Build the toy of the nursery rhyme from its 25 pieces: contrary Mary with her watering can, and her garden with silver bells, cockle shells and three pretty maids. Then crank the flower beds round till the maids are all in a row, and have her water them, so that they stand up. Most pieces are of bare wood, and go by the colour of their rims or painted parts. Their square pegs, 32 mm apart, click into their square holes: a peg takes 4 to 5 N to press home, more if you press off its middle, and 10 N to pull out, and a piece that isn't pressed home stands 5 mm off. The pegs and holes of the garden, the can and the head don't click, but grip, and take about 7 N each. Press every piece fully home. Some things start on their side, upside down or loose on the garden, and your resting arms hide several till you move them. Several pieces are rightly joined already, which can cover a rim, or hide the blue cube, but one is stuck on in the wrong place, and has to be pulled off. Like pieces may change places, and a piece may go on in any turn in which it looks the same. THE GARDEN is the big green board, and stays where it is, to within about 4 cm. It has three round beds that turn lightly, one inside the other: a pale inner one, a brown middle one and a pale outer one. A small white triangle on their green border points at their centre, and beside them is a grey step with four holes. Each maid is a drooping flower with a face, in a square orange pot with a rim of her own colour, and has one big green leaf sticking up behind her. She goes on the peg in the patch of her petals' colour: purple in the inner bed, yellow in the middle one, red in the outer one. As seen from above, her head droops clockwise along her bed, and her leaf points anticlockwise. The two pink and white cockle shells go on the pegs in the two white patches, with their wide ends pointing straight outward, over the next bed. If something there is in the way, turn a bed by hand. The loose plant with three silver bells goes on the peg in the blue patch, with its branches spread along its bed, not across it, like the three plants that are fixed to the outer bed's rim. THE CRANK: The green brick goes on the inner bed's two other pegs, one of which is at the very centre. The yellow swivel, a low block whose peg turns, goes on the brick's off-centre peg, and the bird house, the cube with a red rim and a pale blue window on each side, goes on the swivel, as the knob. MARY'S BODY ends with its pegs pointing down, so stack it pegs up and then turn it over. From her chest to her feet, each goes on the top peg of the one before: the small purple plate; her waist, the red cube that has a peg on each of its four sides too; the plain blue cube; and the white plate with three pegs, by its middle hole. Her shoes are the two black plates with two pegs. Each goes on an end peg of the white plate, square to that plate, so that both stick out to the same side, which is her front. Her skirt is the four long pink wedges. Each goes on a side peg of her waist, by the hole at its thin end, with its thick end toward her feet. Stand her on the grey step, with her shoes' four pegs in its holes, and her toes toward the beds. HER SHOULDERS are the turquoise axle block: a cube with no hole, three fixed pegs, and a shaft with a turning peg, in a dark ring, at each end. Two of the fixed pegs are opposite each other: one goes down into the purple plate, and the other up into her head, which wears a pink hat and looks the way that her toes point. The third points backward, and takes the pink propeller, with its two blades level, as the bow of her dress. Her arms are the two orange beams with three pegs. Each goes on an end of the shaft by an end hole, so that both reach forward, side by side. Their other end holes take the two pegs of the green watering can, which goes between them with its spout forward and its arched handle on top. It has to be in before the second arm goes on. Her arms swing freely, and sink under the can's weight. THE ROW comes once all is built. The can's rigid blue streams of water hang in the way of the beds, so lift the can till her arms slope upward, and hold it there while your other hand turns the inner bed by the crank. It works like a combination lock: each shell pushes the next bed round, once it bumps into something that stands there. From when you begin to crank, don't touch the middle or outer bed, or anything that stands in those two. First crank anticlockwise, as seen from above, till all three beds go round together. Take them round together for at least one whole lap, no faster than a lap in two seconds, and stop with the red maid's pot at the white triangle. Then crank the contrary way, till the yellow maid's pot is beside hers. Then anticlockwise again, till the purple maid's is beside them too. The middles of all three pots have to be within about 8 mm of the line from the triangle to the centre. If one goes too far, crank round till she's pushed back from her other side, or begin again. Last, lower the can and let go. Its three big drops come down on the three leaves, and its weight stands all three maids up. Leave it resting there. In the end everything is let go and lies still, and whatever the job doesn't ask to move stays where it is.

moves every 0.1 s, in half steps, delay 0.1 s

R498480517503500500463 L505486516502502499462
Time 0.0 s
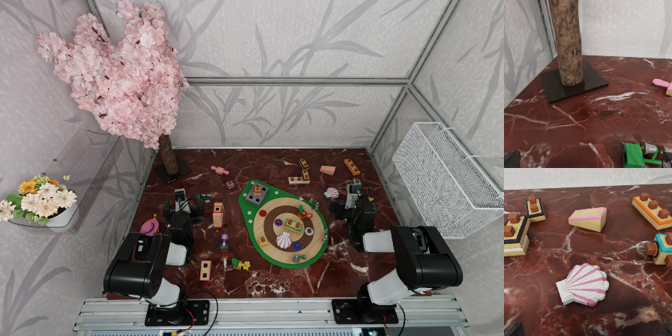C550 R594704382500540592600502499085 L434694374474517595596506526084

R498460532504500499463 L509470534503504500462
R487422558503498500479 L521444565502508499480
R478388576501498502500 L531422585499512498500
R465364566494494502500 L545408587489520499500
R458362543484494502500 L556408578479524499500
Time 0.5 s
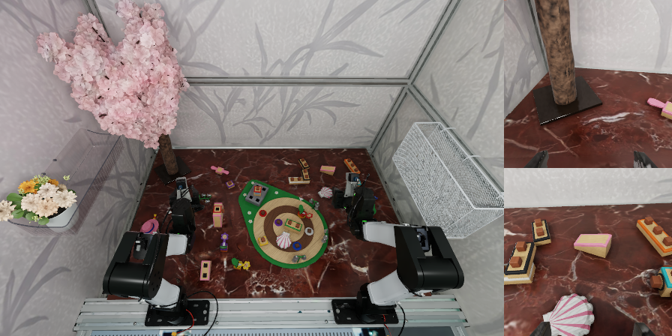C550 R590685395497537593600503502056 L438680389478516596598505522055

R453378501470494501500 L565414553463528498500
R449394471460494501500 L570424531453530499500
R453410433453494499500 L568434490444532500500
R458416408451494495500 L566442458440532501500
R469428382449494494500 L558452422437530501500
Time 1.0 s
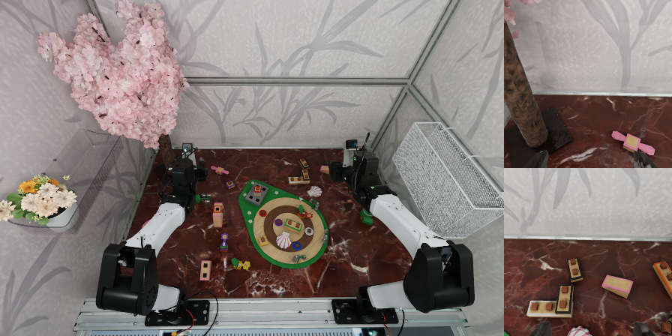C550 R579660395491548587600503509056 L449658396493531595600507506055

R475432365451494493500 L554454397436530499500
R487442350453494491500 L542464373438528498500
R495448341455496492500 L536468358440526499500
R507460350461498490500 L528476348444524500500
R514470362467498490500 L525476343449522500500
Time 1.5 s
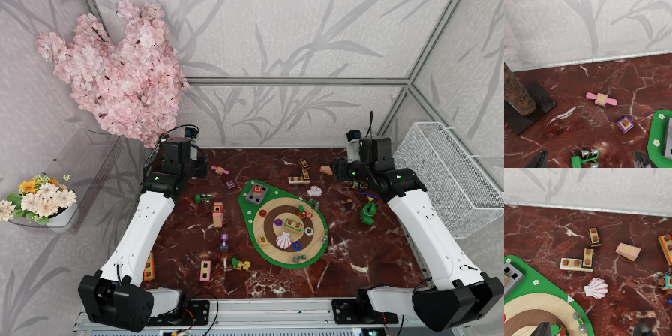C550 R573643372487565575599502515056 L457644379507557582599505488055

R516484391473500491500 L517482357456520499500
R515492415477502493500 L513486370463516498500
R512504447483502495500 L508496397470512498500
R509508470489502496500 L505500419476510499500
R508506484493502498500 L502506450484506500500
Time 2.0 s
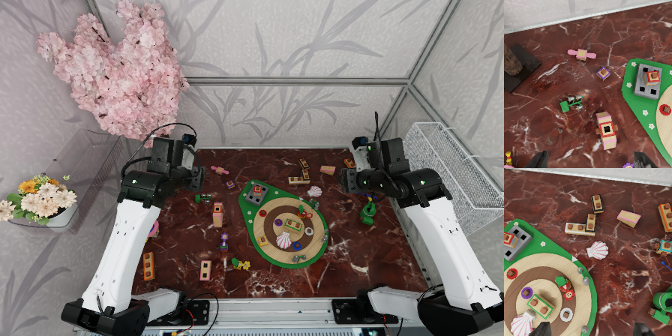C550 R574642359488575565599501517056 L459640358514573567598501479055

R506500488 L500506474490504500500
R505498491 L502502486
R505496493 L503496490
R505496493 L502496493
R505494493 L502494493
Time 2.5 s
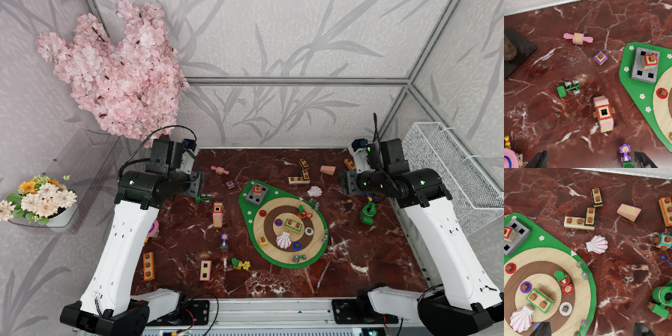C550 R575642359489576564599501517056 L458641357514576564598501479055

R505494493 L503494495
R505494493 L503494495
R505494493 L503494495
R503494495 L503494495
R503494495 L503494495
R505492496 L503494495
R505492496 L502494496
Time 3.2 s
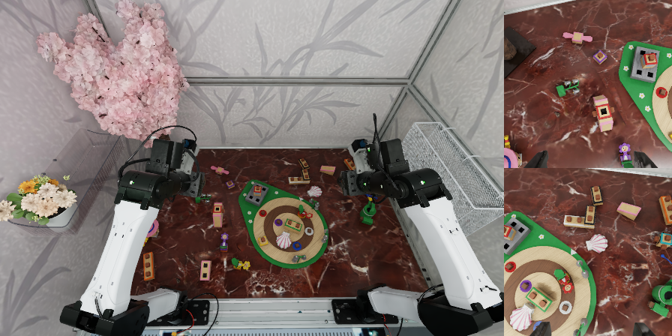C550 R575642358489576564599501517056 L459642356514576564598500478055

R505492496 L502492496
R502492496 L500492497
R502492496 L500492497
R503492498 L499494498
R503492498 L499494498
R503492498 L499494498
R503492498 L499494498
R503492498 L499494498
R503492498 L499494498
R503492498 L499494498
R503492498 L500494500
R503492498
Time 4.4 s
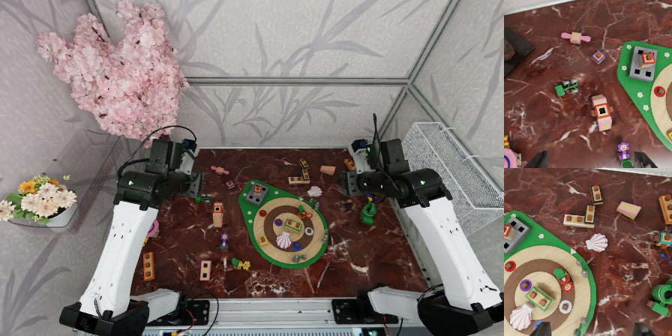C550 R575642358489576564599501517056 L459641356515575564597500477055

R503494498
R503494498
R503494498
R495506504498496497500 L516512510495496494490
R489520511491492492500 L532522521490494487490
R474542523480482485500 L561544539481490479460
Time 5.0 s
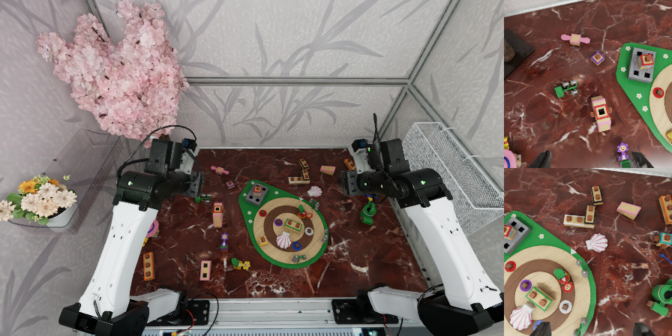C550 R574644359489578562598500518056 L461642356517576563597497477038

R465562530472474481500 L583560557472486471462
R458576531466468479500 L601572563468482466469
R456580525464464477500 L607574561469478463489
R455582520464462480500 L611574550470474465500
R454584516464460480500 L611574545470472465500
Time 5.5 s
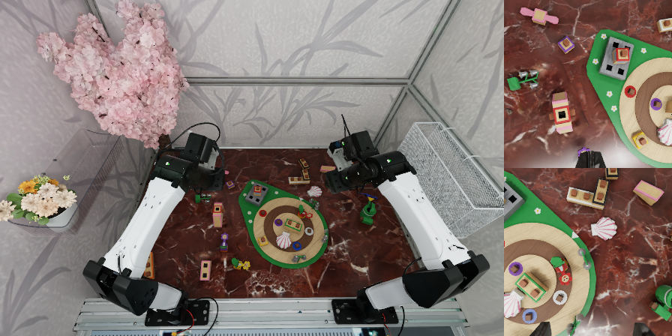C550 R568657366492590544594493533056 L478655364524584548597480486000

R455594510462460481500 L612582536468472469500
R455598507461460482500 L612586532468472472500
R455612505460460485500 L608592524467472478500
R457618503460460485500 L606596518467470480500
R459630499463462488500 L600602511468470482500
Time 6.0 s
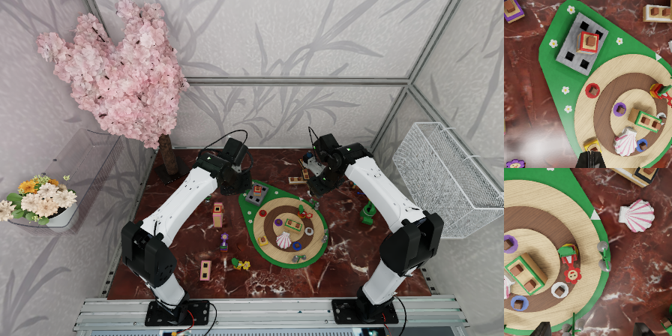C550 R560678370496598519584493554056 L500673368531590532594467504000

R461636495464466490500 L598606505468470485500
R468628492472472494500 L591612500470472488500
R477620487476478496500 L583626493468474492500
R485590487484484500500 L571636487471476495500
R489566489488490501500 L560644483470478498500
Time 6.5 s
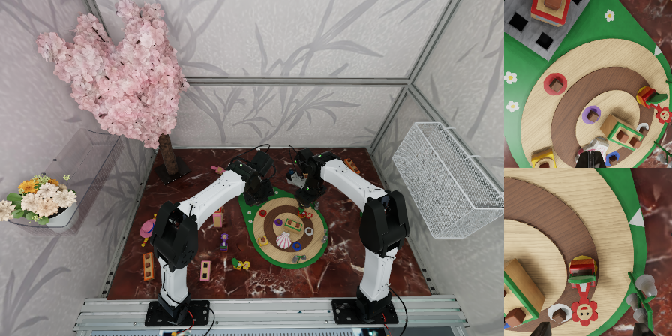C550 R555701371500600503575498566056 L518692367533592520590463521000

R493534491494494502500 L542636482474482500500
R498516491496496501500 L532624485480484500500
R500510487494496499500 L515596490486488501500
R502510483492496499500 L508574494491490502500
R502510480492496499500 L502546499496494501500
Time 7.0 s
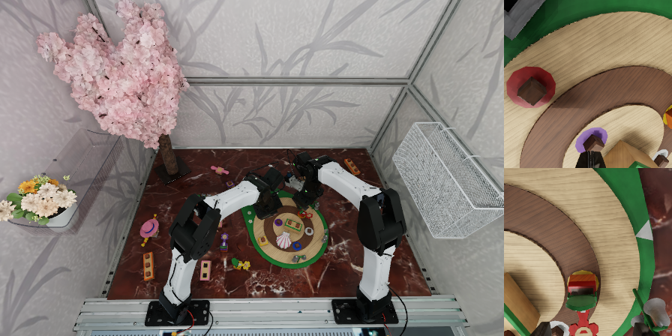C550 R554704372499600504575498567056 L524710365533594513588465531000

R501510482492496499500 L494528499
R501510482492496499500 L492526496495496504500
R502510483492496499500 L489528493494496505500
R502510480492496499500 L489528493494496505500
R502510480492496499500 L489528493494496505500
R502510480492496499500 L489528493494496505500
R502512480492496499500 L489526493494498505500
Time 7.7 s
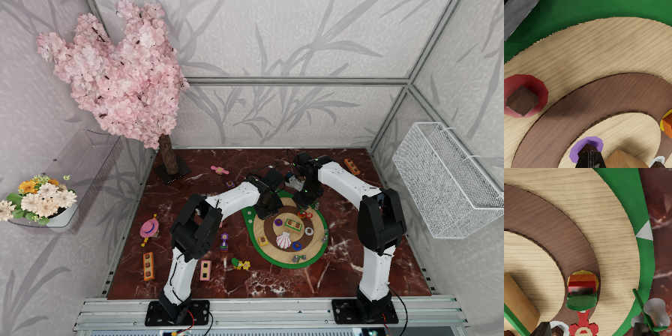C550 R554704372499600504574498567056 L525711366534593514587463531000

R502510480492496499500 L489526493495498507500
R502510483492498499500 L489526493495498507500
R500508484493498498500 L489526493495498507500
R500508484493498498500 L489526493494498505500
R500508484493498498500 L491526492494498505500
R500508484493498498500 L491526492494498505500
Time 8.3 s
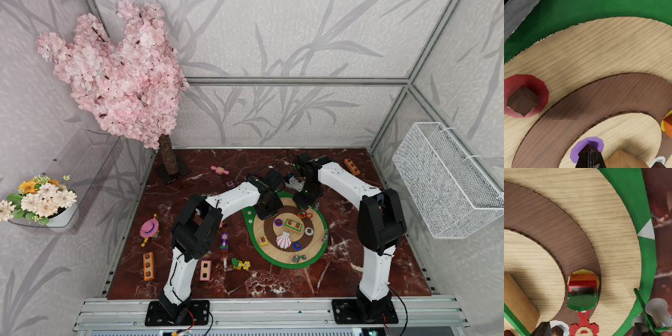C550 R554704372499600504574498567056 L525711366534593514588463532000

R500508484493498498500 L491522495495498504500
R500508484493498498500 L491522495495498504500
R502508486494498499500 L491522495495498504500
R503506490 L492520496495498504500
R502504493 L492518496497498505500
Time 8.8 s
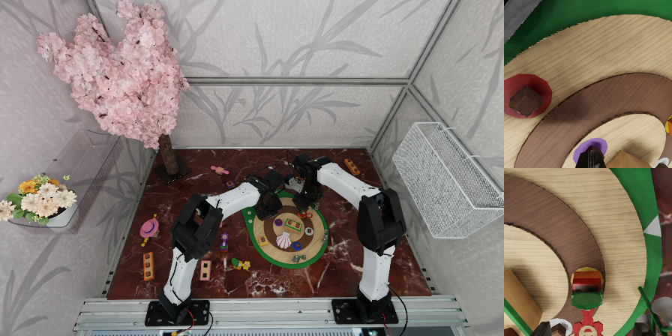C550 R554705370500600502574499568056 L525712365534593514588464532000

L492518496497498505500
L492518496495498504500
L493518495495498504500
L493518495495498504500
L493518495495498504500
L493518495495498504500
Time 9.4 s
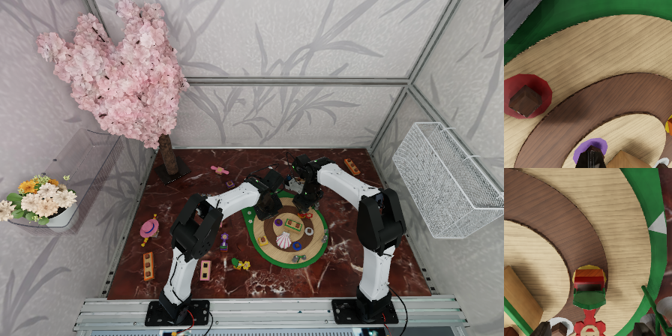C550 R554705370500600501573500568056 L525712365534593514588464532000

L492518496495498504500
L492518496495498504500
L492518496495498504500
L492518496495498504500
L492518496497498505500
L493516495
L495512497
L495508497
L495508497
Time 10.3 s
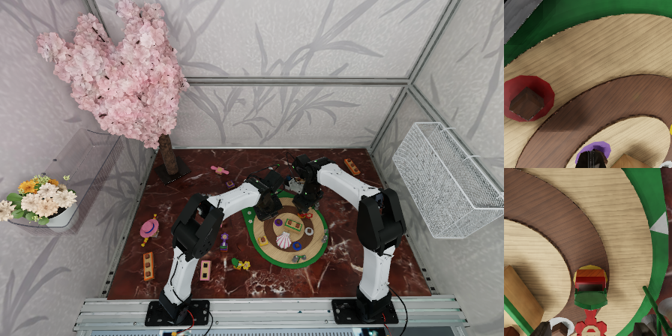C550 R554705370499600501573500568056 L524713365533594513588465532000

L495508497
R498514501 L495508497
R498530501 L495508497
R500544503 L495508497
R498548507 L496506498
R496546511 L496504498
R493544513
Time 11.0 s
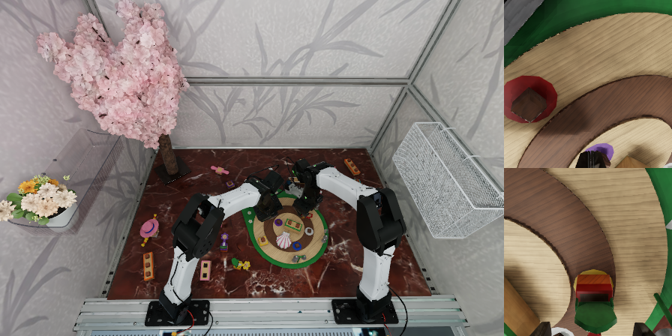C550 R555711368500600500573500568056 L524714365532594512588465533000

R493538513
R494536512
R497528510
R498522507
R498518504
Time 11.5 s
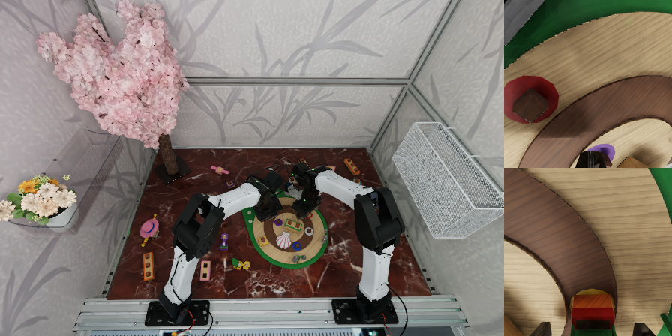C550 R554715369499600502573500568056 L524714365532594512588466533000

R498516504
R500516503
R500514503
R500516503
R500516503
R500516503
R498516501
R498516501
R498512501
R500510503
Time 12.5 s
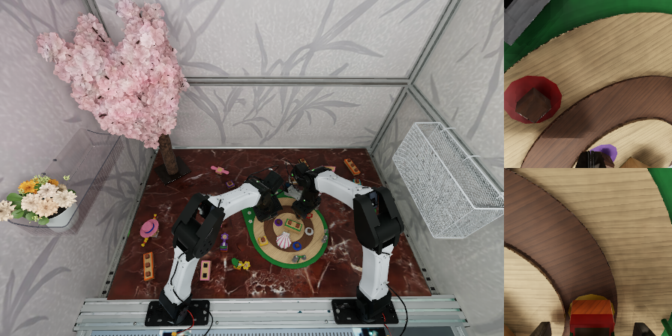C550 R554716370499600502573500568056 L524714365531594512588466533000

R500510503
R498510501
R498508501
R498508501
R500508503
R500508503
R500508503
R500508503
R500508503
R498508501
R498508501
R500504503
R500500503
hold
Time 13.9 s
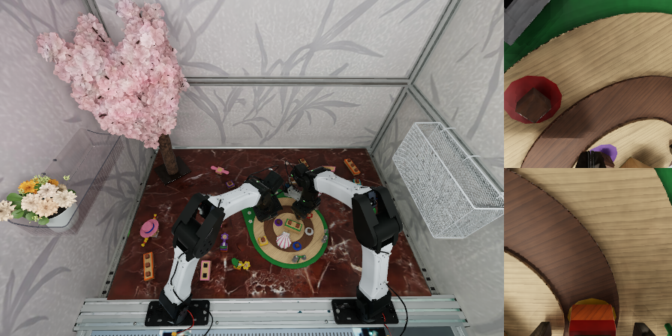C550 R554717369499600501573500568056 L524714365531594512588466533000

hold
R500500503500500500460
R500500503500500500460
R498502501500500500462
R498500501500500500475
R498500501500500500475
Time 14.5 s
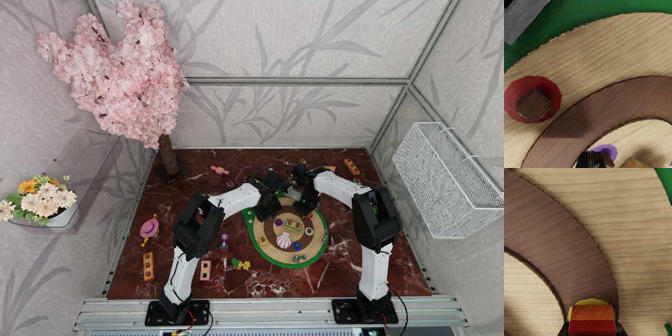C550 R554717369499600501573500568025 L524714365531594512588466533000

R500500503500500500475
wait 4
L498510501
L496522501
L492536496497498502500
L489542496497498505500
L480554488491498512500
L472562481487498515500
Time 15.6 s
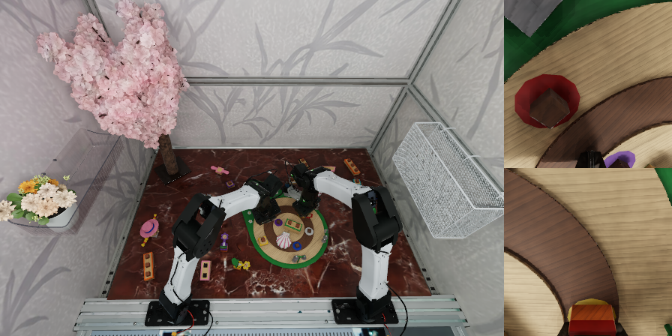C550 R554717370499600501573500568025 L522718363530595510589469534000

L470564478486498518500
L461574470482498522500
L453582463480498526500
L447588458477498529500
L445594456475498530500
L442598452475498533500
L439600449473500534500
L437604445472500535500
L431608445470498536500
L427612440468498537500
L427612440468498537500
L429612439468498537500
L430612440468498537500
L430612440468498537500
L430612440468498537500
L430612440468498537500
L429612439468500537500
L429612439468500537500
L430612440468498537500
L430612440468498537500
L429612439468498537500
L429612439468498537500
L429612439468500537500
L500500500500500500500
hold
L496502498
L495504497
L474532480490500513500
R498500501 L455558462480498523500
R496488508504500502490 L445572452477498529500
R494476512508500504490 L436584444472498532500
R492464516511500504490 L427594436468498537500
R489452521515500506490 L419602429466498542500
R488440527516500508490 L419600429465498540500
R486432531520500510490 L420600431465498540500
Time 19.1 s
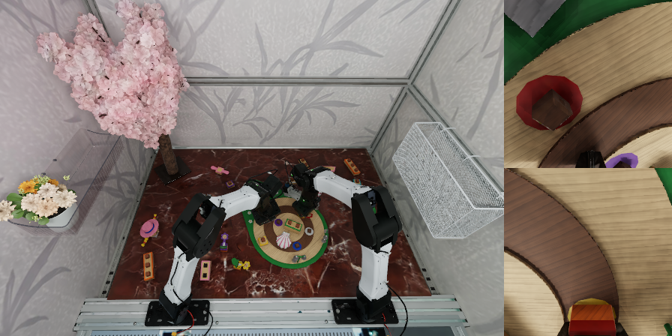C550 R554716370500600500573500568025 L522718363530595510589469534000

R488436530520500510490 L421598432465498540500
R487442528520500510490 L423598431466500542500
R488446527520500510490 L422600429466500542500
R488446527520500510490 L420600431466500542500
R496456508508500504490 L433586443472498535500
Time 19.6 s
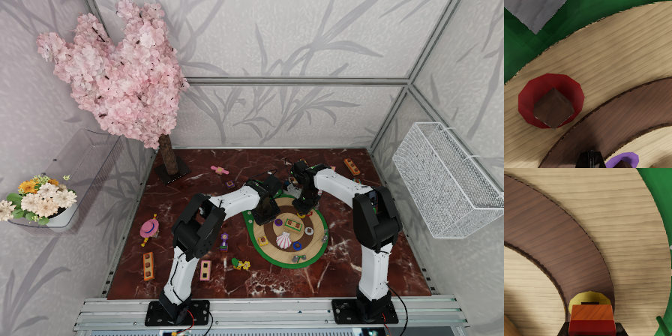C550 R553713372498600503573499568025 L522718363530595510589469534000

R506466485495500497490 L444572455477498529500
R510470477491500495490 L458556466482500522500
R510478477492500496490 L471538479488500514500
R511486481495500497490 L480530485491500512500
R509488485 L487520490495500507500
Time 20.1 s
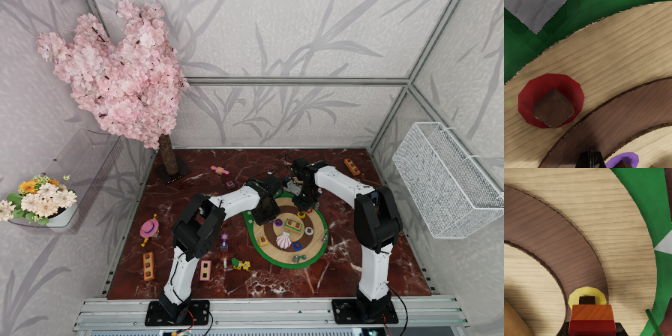C550 R553710372499600502573500568025 L522718363530595510589469534000

R507488487 L487520490493500508500
R506488488 L485520491493500508500
R507488489 L484520490493500508500
R507488489 L485520491493500508500
R507488489 L487520490493500508500
R506488488 L487520490493500508500
R507488489 L487520490493500508500
R505488491 L485520491493500508500
R505488491 L485520491493500508500
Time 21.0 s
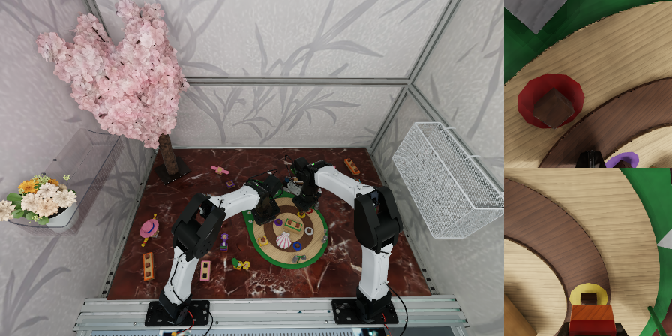C550 R554710371499600501573500568025 L522718363530595510589469534000

R505488493 L487520490493500508500
R505488493 L487520490493500508500
R505488493 L487520490493500508500
R505488493 L487520490493500508500
R505488493 L487520490493500508500
R503488495 L487520490495500507500
R503488495 L487520490495500507500
R502488499 L487518490495500507500
R502488499 L487518490495500507500
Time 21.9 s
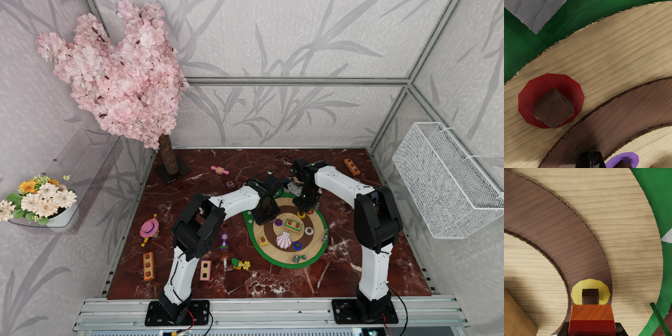C550 R554710370500600500573500568025 L522718363530595510589469534000

R502488499 L488518491495500507500
R502488499 L487518490495500507500
R503488500 L487518490495500507500
R503488500 L487518490495500507500
R502488499 L488518491495500507500
R500488500 L488518491495500507500
R500488500 L487518490495500507500
R502488499 L491490495497500505500
R503488500 L495462497497500502500
R503488500 L492430499498498501500
R500488500 L497396510505498496500
R500470500 L491358525513496490500
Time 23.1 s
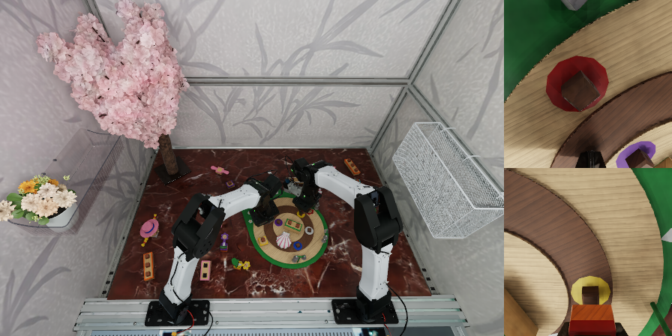C550 R554710370500600500573501568025 L519714360524597504590477536000

R498450501501498502490 L478330533517492486500
R488414504504482502490 L451318538523488484500
R477388506508468504490 L435318541524486486500
R464394500507446502490 L417338540524486489500
R457414491504430499490 L410352540525484490500
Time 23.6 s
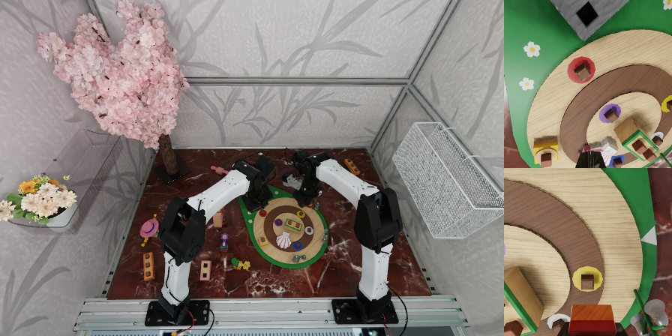C550 R551697373498600504566499575025 L509691366526596512586471542000

R453440486502420496490 L397370537527482492500
R455464487499416496490 L392374537528482493500
R454488493498416494490 L386380536532482495500
R451506495497416492490 L383384539533480497500
R446514496497414492490 L375398532534480498500
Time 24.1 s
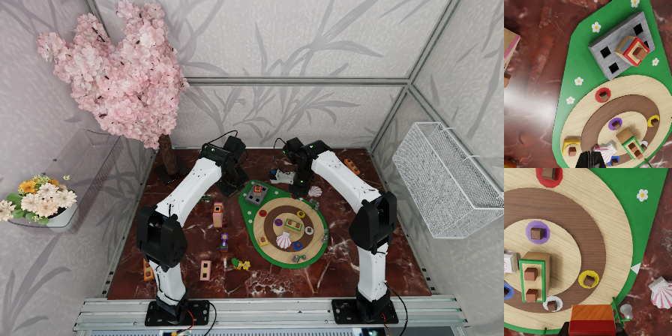C550 R541686373495600507523494597025 L486676372522595523579469553000

R443514496499412493490 L371408530536478500500
R442516497501412494490 L373434526535478503500
R442520497501412494490 L375462522532480505500
R440528499501414494490 L408494522528486506500
R439536497499414493490 L437512529528492506500
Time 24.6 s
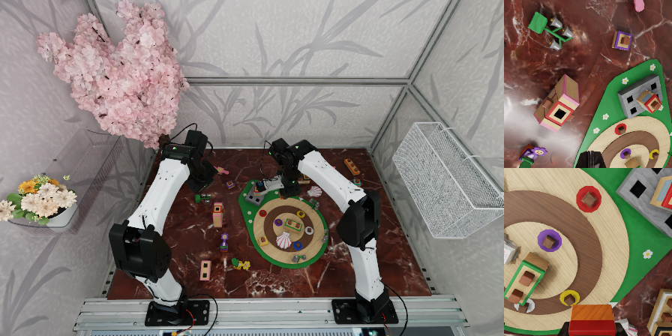C550 R529687373494600507467491594025 L458674373511594532569470566000

R438546495499414493490 L472506532528500503500
R436554497499414493490 L490492536530502499500
R439568497497418492490 L501468540530502497500
R439578500498422494490 L504456538529502495500
R447592501495436494490 L506450533529502495500
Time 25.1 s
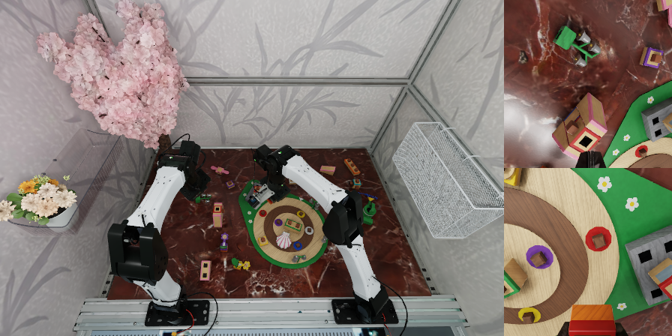C550 R519696372496600504430494571025 L456681374510594532569471566000

R454598500493448495490 L505452529526502495500
R468584502495464497490 L504452528526502495500
R478570502493478498490 L504454525525502496500
R490542500496488498490 L504454525525502496500
R496526495496494498490 L504454525525502496500
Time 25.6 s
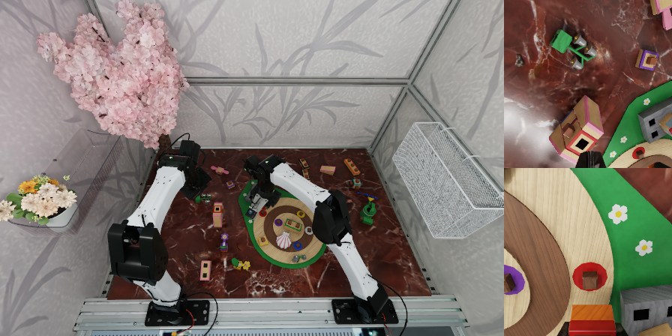C550 R514707373498600502417497555025 L456681374510594533569470566000

R498520494 L504454525525502496500
R498520494 L504454525523502494500
R499520493 L504454525523502494500
R499520493 L504454525523502494500
R499520493 L504454525523502494500
R499520493 L504454525523502494500
R499520493 L504456522522502496500
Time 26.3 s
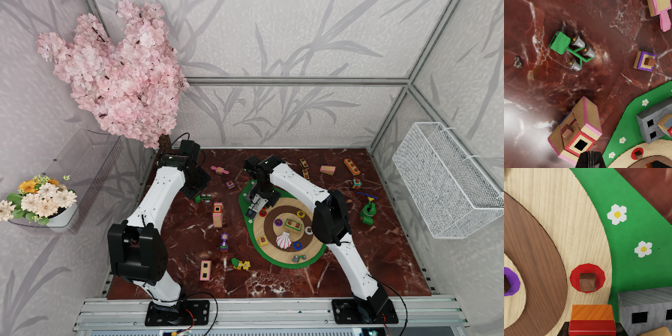C550 R514707373497600502416497555025 L456680375510593535569468565000

R499520493 L505464516518502496500
R499518493 L504478512510502497500
R498516494 L505488509506502498500
R498516494 L503492508
R498514494 L503492508
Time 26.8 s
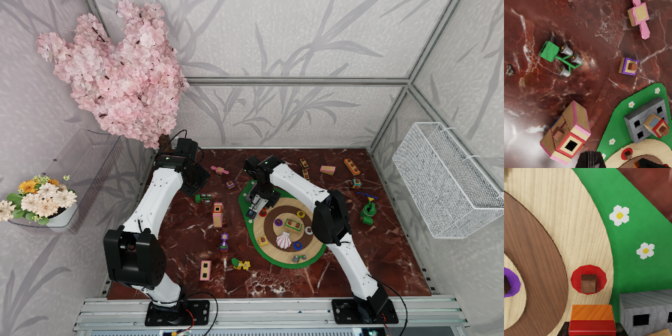C550 R514708373498600502416497554025 L456676377511591541569463562000

R498516494 L503492508
R498516494 L502492506
R498516494 L502492506
R498516494 L502492506
R498516494 L502492506
R498516494 L502492506
R498514494 L502492506
R498514494 L502492506
R499510496 L501492504
R499504496 L501494504
R499504496 L501494504
R499504496 L500494503
R499502496 L500494503
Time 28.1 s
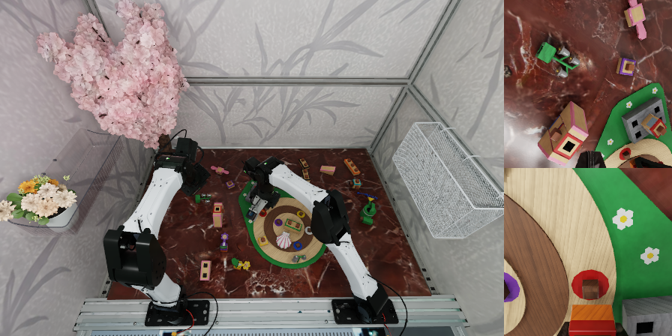C550 R514710373499600501416499554025 L456676377512590542569463562000

L500494503
L500494503
L500494503
L501496502
L500498500
L500500500
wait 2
L500504497
